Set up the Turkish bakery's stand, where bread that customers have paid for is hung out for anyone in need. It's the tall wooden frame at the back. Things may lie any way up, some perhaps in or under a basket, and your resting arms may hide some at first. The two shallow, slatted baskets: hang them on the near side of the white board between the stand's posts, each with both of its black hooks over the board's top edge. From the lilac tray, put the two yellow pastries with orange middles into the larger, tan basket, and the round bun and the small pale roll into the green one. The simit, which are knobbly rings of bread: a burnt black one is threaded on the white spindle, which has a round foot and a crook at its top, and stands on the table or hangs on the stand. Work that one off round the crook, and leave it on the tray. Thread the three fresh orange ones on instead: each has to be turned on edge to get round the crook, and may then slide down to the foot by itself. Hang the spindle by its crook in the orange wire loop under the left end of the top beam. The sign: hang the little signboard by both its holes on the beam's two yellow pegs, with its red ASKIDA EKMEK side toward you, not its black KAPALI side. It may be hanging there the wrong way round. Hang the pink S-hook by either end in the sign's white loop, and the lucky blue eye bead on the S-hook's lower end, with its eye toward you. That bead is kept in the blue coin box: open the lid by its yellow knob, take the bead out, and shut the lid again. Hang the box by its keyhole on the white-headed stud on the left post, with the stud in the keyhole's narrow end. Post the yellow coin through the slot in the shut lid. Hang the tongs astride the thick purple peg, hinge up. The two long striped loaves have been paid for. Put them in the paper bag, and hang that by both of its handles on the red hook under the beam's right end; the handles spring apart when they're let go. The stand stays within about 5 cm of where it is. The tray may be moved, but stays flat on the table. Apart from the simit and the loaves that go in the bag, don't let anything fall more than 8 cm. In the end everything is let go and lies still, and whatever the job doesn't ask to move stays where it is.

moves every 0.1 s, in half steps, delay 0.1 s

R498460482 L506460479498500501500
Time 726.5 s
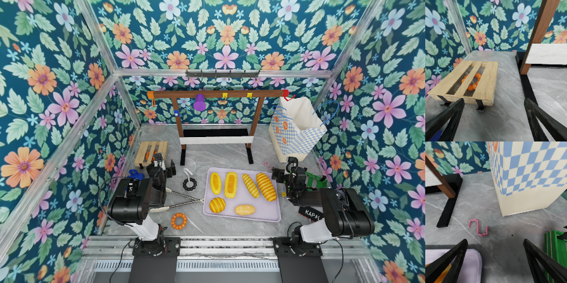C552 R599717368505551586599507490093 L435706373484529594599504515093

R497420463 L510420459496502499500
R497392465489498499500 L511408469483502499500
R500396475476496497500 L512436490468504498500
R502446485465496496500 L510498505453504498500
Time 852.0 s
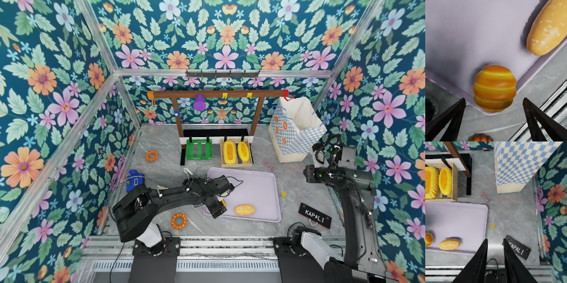C552 R603668336500583556600500500028 L507717319519597513554500416089

L516524510501508497500
L513522508501506497500
L513520507
L511522507
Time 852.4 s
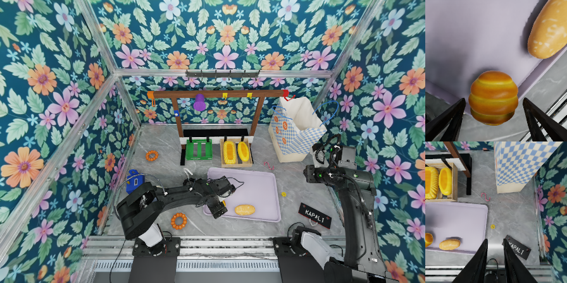C552 R603668336500583556600500500028 L509721320520597513552500414089

L511522507
L510516505
L508512506
L508506504501504497495
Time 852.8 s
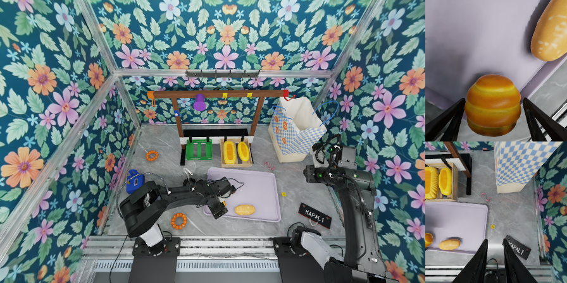C552 R603668336500583556600500500028 L509723320520597513551500414089

L505506503502504499495
L503506503500504500495
L503506503500502500495
L503504503500502500495
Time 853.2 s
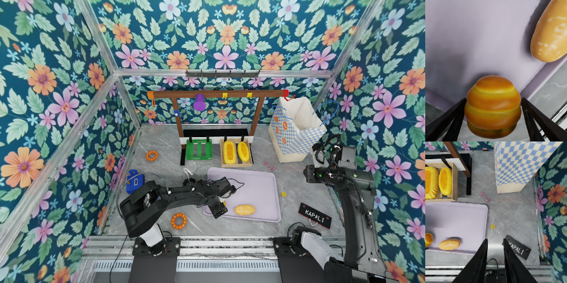C552 R603668336500583556600500500028 L510723320521597513551501414083

L503502503500502500495
L503500501500502500495
L503500501500500500495
L503498501499500498495
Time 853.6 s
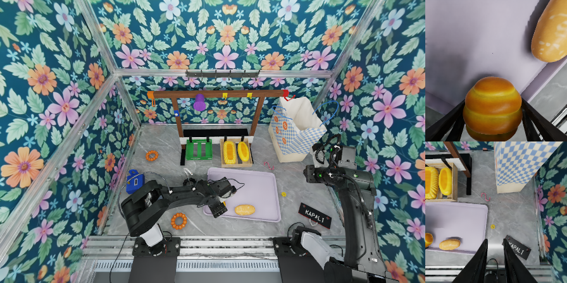C552 R603668336500583556600500500028 L510724320521597513550501413076

L503498501499500498495
L503498501499500498495
L503498501500500500495
L502498499500500500495
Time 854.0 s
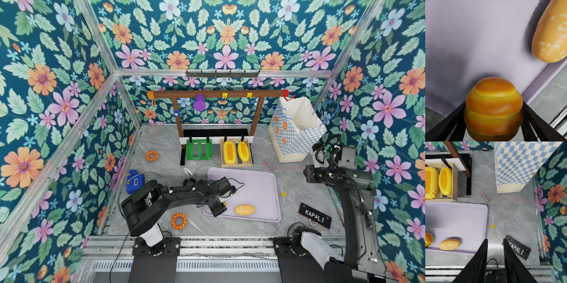C552 R603668336500583556600500500028 L510724320521597512550500413070

L502498499500500500495
L503498501500500500495
L503498501502500499495
L501498502500500500495
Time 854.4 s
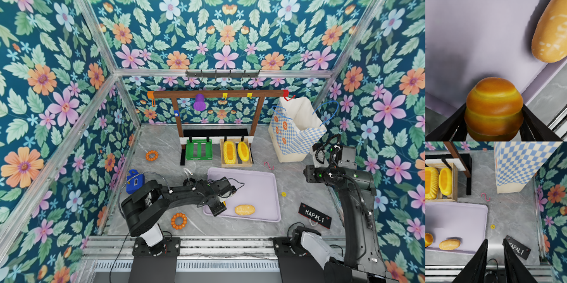C552 R603668337500583556600500500028 L510724320521597512550500413064

L501498502502500499495
L503498501502500499495
L503498501502500499495
L501498502500500500495
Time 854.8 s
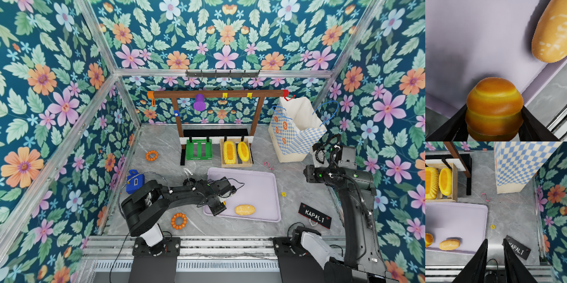C552 R603668337500583556600500500028 L510724320521597512550500413061

L501498502500498500508
hold
hold
hold
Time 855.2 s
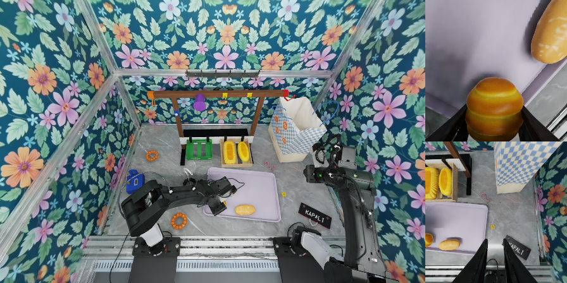C552 R603668337500583556600500500028 L510724321521597513550500413061

hold
L497460503
L495420504
L482394529502484499500
L462386552502472499500
L443408572499458503500
